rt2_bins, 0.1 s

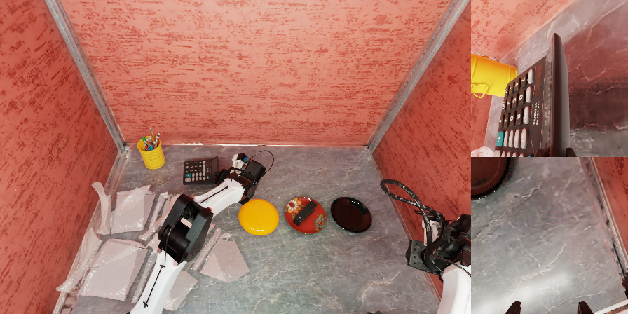R 174 -439 181, 35 -21 -91, -35 -93 8, 40. L 514 120 83, 68 57 -47, 3 -66 -75, 15. Camera -64 66 870, 65 -1 -76, 0 -100 2

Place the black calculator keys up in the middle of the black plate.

0 128 128 128 128 128 128 146 125 110 132 128 127 109 255
